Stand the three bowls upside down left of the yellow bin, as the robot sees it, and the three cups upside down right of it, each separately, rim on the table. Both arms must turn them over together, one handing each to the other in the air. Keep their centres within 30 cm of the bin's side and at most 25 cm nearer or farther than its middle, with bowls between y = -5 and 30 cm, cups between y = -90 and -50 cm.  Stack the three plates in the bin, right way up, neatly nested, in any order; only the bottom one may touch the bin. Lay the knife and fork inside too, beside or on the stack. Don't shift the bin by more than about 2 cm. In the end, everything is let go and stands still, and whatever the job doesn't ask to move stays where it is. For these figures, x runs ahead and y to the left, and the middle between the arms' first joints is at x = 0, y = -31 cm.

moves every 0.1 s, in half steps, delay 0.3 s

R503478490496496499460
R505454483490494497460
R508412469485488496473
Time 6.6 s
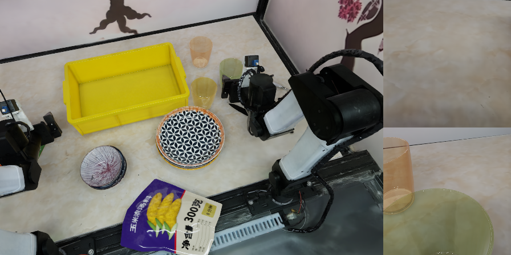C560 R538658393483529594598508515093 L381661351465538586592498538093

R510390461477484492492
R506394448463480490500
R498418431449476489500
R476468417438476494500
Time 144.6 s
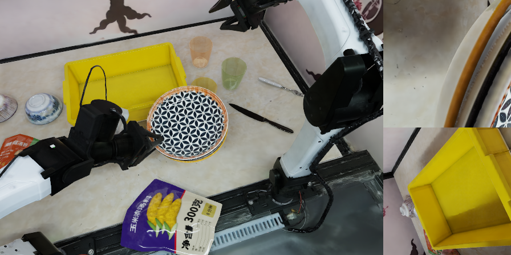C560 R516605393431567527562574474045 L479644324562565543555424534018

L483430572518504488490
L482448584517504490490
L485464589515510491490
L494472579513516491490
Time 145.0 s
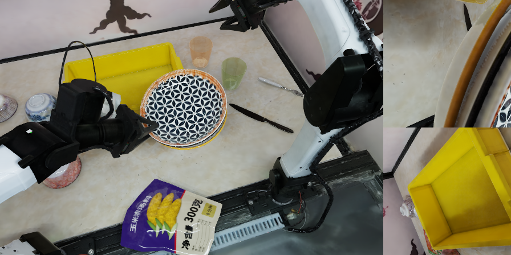C560 R516605393431567527562574474045 L476633328565562544552422534018

L491472582513518489490
L486470585514518487490
L494464577514520485490
L491462582513520483490
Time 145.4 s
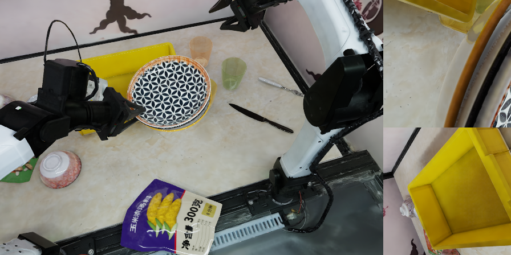C560 R516605393431567527562574474045 L468633337561565545553424536018

L489464582511522482490
L497468567509524480490
L494476569508524479490
L491482566504524478490
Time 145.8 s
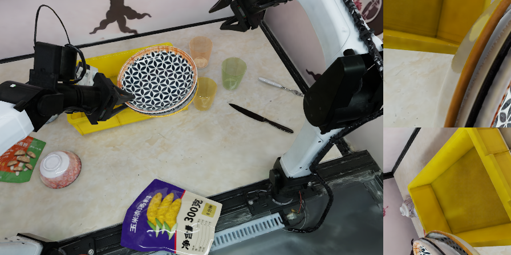C560 R516605393431567527562574474045 L460633348560566545554425537018

L499482558502524478490
L496480563504522476490
L492478562504522476490
L496476561505524474490
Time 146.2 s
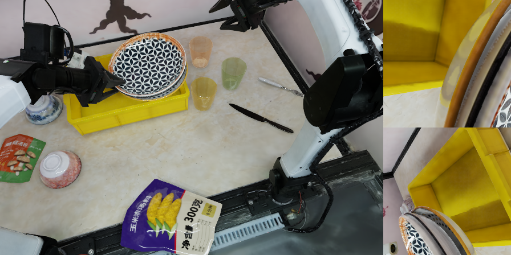C560 R516605393431567527562574474045 L453632360561566545555425536018

L500484556507524473490
L507492545505524472490
L515498531503524472490
L523498523501526471490
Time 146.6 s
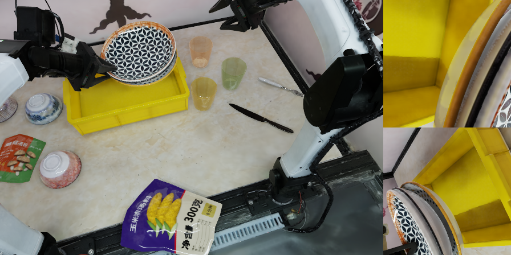C560 R516605393431567527562574474045 L446632371560565546556424535018

L530500512501524471490
L534498503502524469490
L537498500502522469490
L537500500502522469490
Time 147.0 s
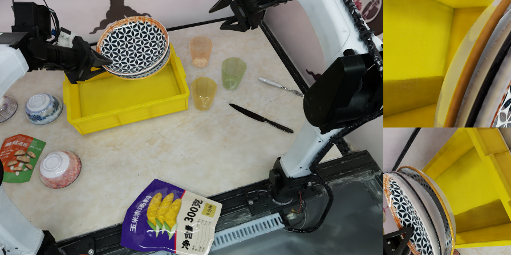C560 R516605393431567527562574474045 L442635378560565547556425534018

L535506499500522469490
L535512501500522469490
L535514501500522469490
L533512500500520469490
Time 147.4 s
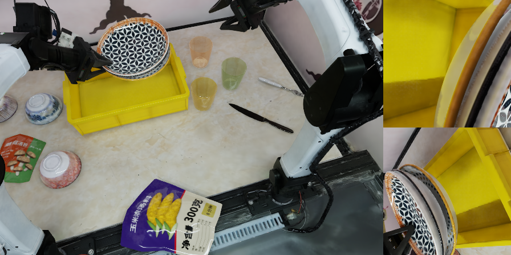C560 R516605393431567527562574474045 L442636378560565546557425533018

L533506499502520469490
L534502497502520469490
L535502495500520469490
L535504493500520469490
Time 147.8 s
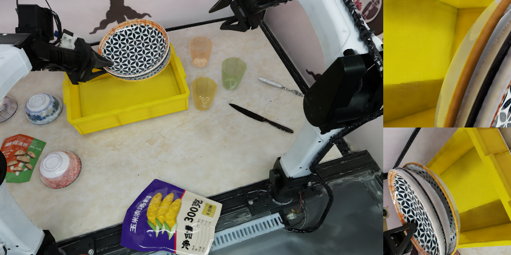C560 R516605393431567527562574474045 L442637379560566546557425533018

L535506493498520468490
L535506493498520468490
L535504493498520468490
L536524489498520468490
L535542484498520468490
L536564483497520470490
L534572482497518470490
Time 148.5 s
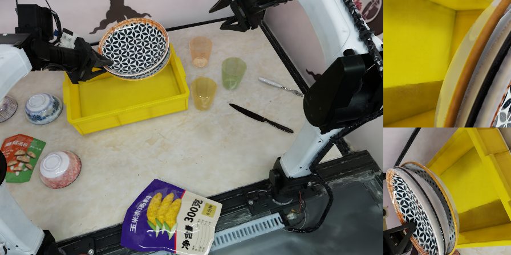C560 R516605393431567527562574474045 L442637379560565546557424532018

L534574488499518471490
L534574497503518472490
L534578503506518470490
L535580501506518470490
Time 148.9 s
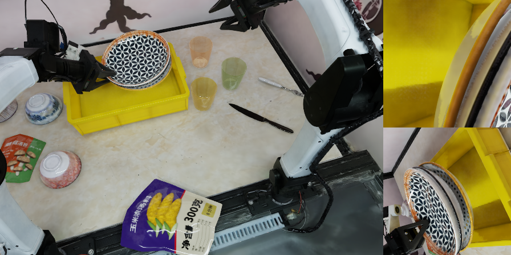C560 R516605393431567527562574474045 L442647377561566544556425534018

L536560497503518472490
L537552493501518471490
L537544491503518472490
L537540493504518470490
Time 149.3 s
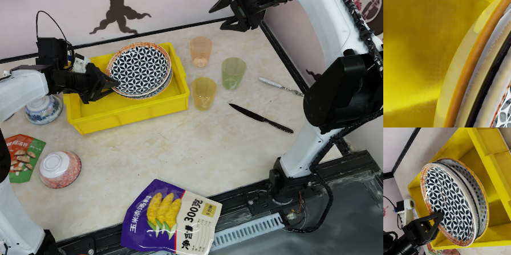C560 R516605393431567527562574474045 L441659378561565545556424533018

L536540489501518471490
L537540485499518471490
L536536481497518470490
L537532479497518470490
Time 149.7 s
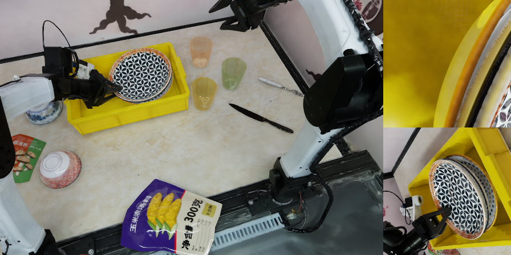C560 R516605393431567527562574474045 L441666379561564546556424532018

L536528481497518470490
L539526479497518470490
L537528479497518470490
L537526477497518470490
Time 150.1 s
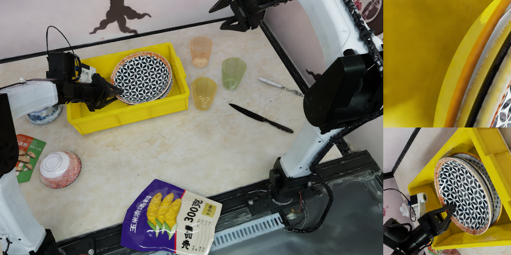C560 R516605393431567527562574474045 L441670380561564546556424532018

L537522477495518472490
L538516475495518472490
L538512475495518472490
L537510477497518472490
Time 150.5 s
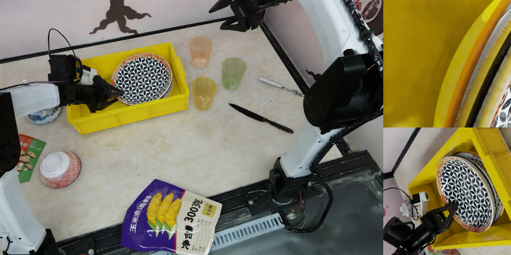C560 R516605393431567527562574474045 L441672380561564547556423531018

L535510476497518472490
L535510476497518472490
L535510476495518472490
L535510476495518472490
L542510474495520472490
L548510473495520472490
L553510471495522472490
L551510472495522472490
L549510472495520472490
L545510472495520472490
L540510473495518472490
L538510475495518472490
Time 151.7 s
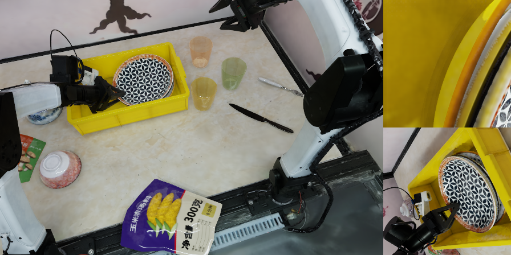C560 R516605393431567527562574474045 L442673380562564546557424531018

L538510475495518472490
L538510475495518472490
L538510475495518472490
L538510475495518472490
L538508473495518472490
L536502474495518474490
L531496475497516479490
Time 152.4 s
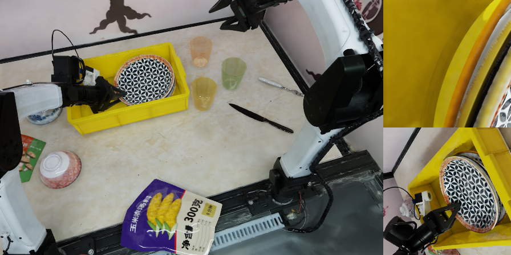C560 R516605393431567527562574474045 L443673380562564546557423530018

L528496479497514481490
L526496478497514481490
L526496478496514482490
L526494478496514482490
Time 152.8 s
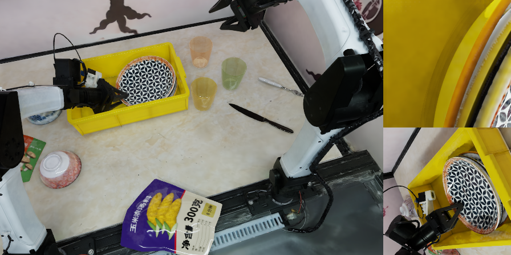C560 R516605393431567527562574474045 L444675379565561544554421530018

L526496478496514482490
L526498478496514482490
L525504478494514482490
L525508476492514481490
L525516476492514481490
L524522473490514483490
L516534465482508489490
L507544456476504496490
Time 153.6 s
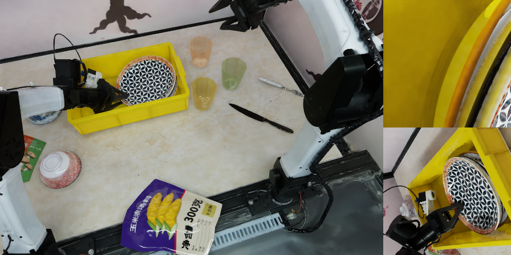C560 R516605393431567527562574474045 L445675379566560544553420529018

L503554451471502501490
L503554451471502501490
L498558446468500502490
L494564443464498505490
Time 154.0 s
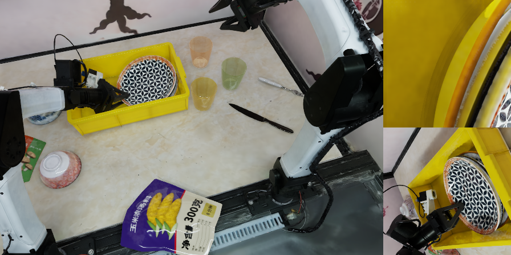C560 R516605393431567527562574474045 L445675380567559544552420528018

L491568440461496506490
L490572435461496508490
L487576432458494510490
L483580429455494513490
L482584427455494513490
L484582428455494513490
L484582428455494513490
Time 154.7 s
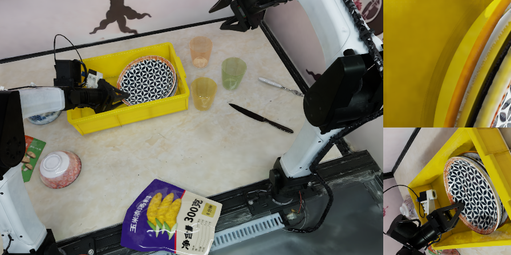C560 R516605393431567527562574474045 L445675380567559544552420529018

L484582428455494513490
L482582427455494513490
L484582428455494513490
L484582428455494513490
L484582428455494513490
L484582428455494513490
L484582428455494513490
L483580429457494514490
L483578429455494513490
L483578429455494513490
L485578430455494513490
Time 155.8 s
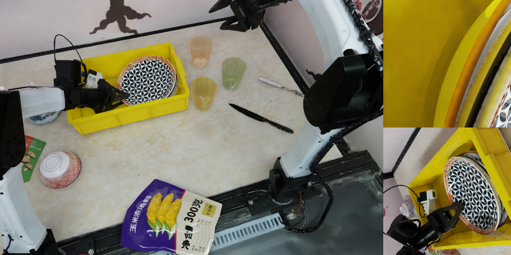C560 R516605393431567527562574474045 L445675379567559544552420530018

L483578429455494513490
L483578429455496513490
L483578431456496511490
L483578431456496511490
L485578430456496511490
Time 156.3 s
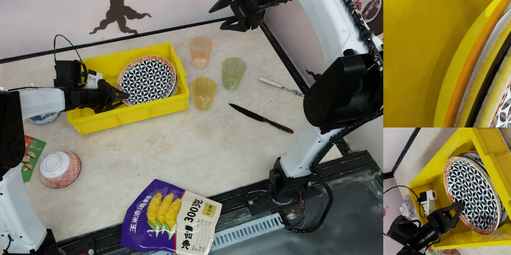C560 R516605393431567527562574474045 L445675379567560545552420530018

L485578430456496511490
L486542451472498505490
L487504472486502498490
L487468486502506494490
L491430502515510490490
L491392512529514485490
L492354523542518480490
L496356522542518480490
